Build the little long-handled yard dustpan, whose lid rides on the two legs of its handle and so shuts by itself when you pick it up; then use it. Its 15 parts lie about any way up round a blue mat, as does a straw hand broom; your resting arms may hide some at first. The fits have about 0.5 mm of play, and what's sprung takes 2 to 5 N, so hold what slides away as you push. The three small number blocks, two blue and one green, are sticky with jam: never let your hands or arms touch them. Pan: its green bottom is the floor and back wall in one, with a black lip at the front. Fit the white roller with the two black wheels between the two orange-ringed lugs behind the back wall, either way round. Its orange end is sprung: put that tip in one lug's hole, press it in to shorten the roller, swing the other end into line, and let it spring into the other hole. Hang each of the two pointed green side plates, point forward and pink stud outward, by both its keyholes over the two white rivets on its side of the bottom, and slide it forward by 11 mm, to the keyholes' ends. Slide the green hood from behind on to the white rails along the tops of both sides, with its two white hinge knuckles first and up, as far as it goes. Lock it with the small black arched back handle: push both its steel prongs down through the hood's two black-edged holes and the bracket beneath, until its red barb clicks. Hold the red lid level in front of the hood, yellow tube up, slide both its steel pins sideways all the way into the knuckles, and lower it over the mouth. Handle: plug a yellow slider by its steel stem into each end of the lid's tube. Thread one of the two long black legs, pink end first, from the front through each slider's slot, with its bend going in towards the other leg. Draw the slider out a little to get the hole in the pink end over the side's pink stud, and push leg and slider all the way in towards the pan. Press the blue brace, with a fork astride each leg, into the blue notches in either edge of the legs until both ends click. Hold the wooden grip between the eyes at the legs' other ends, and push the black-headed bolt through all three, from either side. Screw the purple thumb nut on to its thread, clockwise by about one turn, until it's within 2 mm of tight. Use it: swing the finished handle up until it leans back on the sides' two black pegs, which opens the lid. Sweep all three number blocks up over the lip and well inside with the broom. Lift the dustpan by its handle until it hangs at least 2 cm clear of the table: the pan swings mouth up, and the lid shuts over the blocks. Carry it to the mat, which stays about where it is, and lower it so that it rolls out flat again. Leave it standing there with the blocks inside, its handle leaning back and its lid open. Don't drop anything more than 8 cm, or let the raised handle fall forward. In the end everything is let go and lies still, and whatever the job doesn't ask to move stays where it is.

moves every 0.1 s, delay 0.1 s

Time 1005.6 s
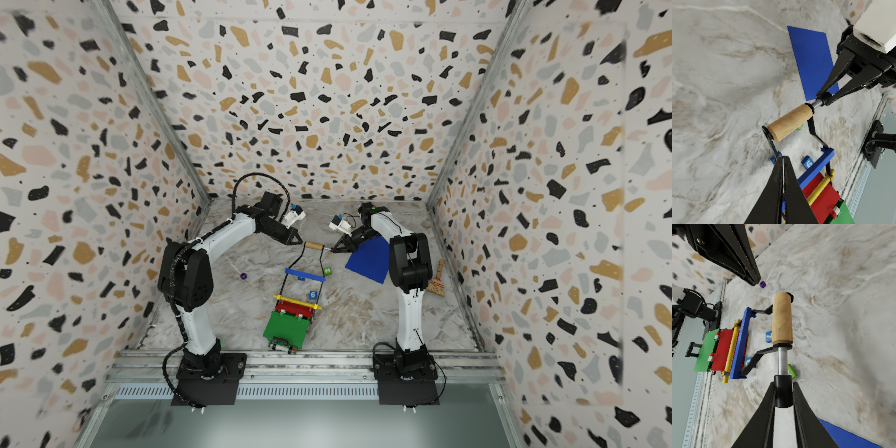C550 R502689372421558482519552583018 L475689381567573516567450446004

L493518503479478495500
L493519502480479496500
L493520502480480496500
L493521502481481497500
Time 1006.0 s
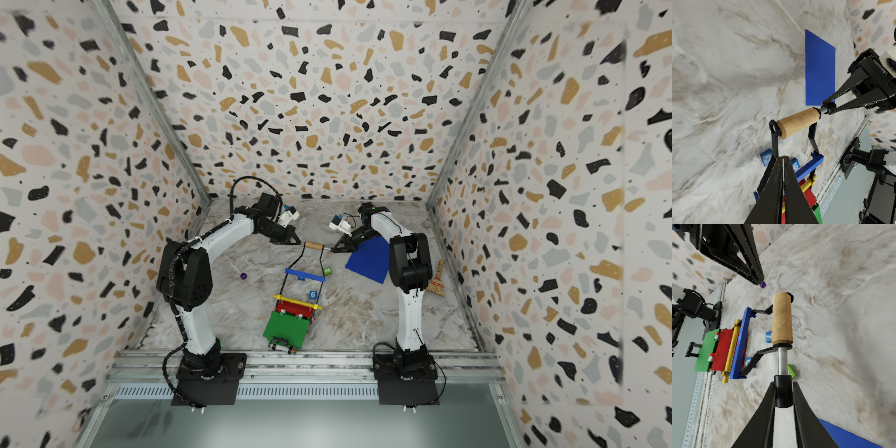C550 R502689372421558482519552583018 L473691380567573516573439470004

L493520502482482497500
L494522502482483497500
L494523502482483497500
L494522502483485498500
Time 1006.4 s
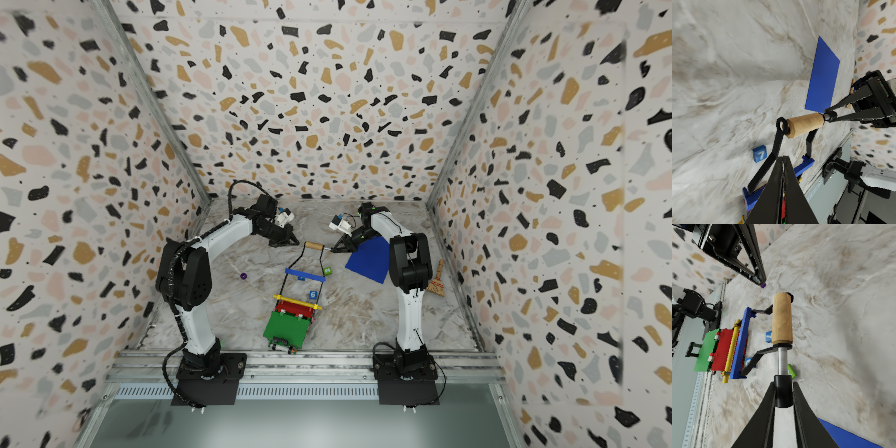C550 R502689372421558482519552583018 L472692380567572516574434491004

L494523501484486498500
L494523501486489499500
L495524501488490500500
L496523501490493500500
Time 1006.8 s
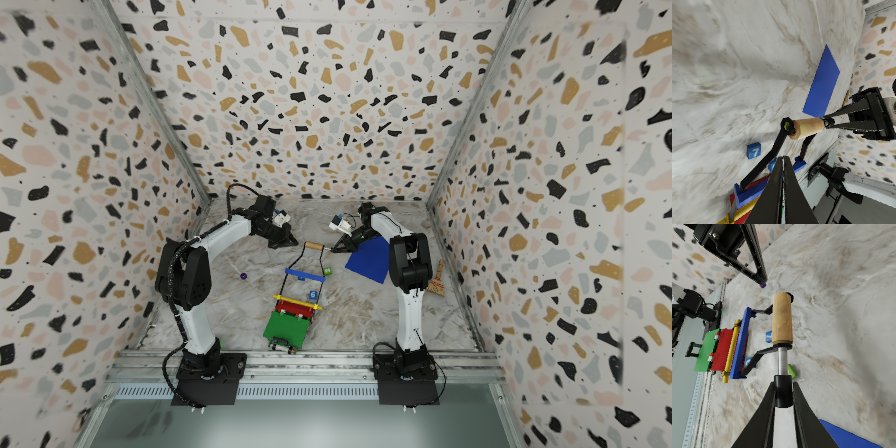C550 R502689372421558482519552583018 L471693379567572517572431506004

L496523500492495501500
L496522500493497501500
L496521501494498501500
L496521501495498501500
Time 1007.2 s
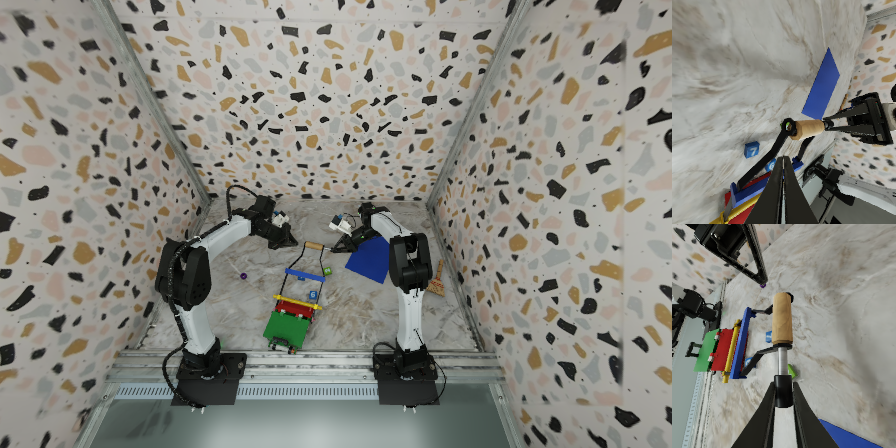C550 R502689372421558482519552583018 L471693379567572517572431511004

L496521501495498502500
L497522501495498502500
L497522500495498502500
L497521500495498502500
L497522500495498502500
L497521500495499502500
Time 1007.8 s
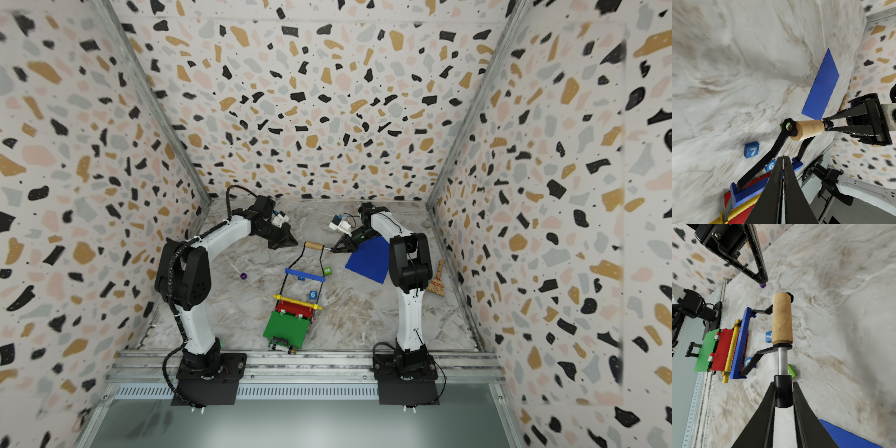C550 R502689372421558482519552583018 L471693379567572517571431512004

L497521500495499502500
L497521500495499502500
L500500500500500500500
hold
hold
hold
hold
hold
L500500500
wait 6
L499505501
L499508501498499501500
L498511501
L498514501497499501500
L498517501497499502500
L497519501496499502500
L497522501495499502500
L497522501495499502500
L497521501496499502500
L497519501496499502500
L497518501496499502500
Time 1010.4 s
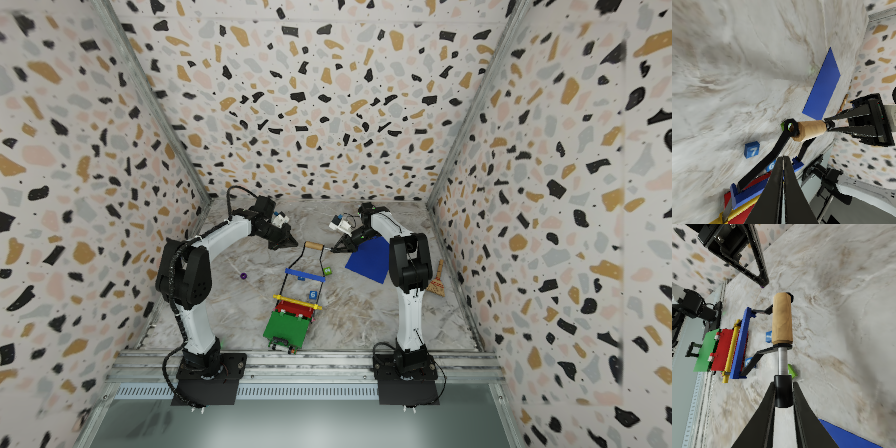C550 R502689372421558482519552583018 L471694379567572516571431512004

L497518501496499502500
L497518501496499502500
L497518501496499502500
L497518501496499502500
L497515501497499502500
L497509501
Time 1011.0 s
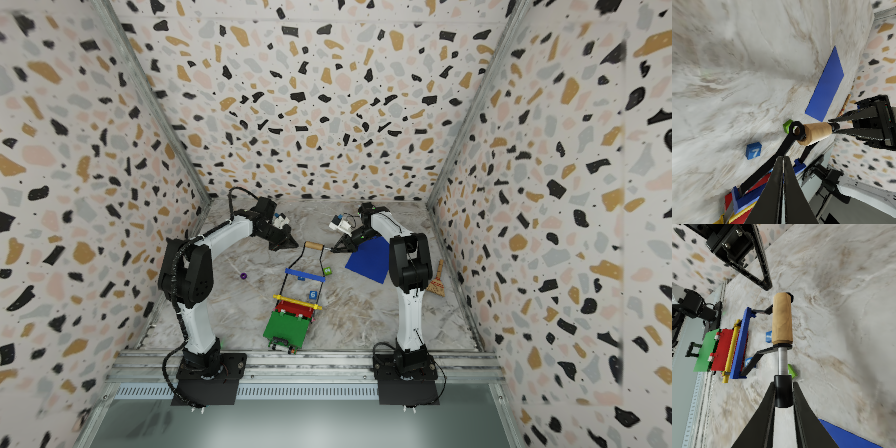C550 R502689372421558482519552583018 L471697379567573514572432514004

L497504501
L497503500
L498503500
L498503500
L498503500
L498503500
L498503500
L498503500
L498503500
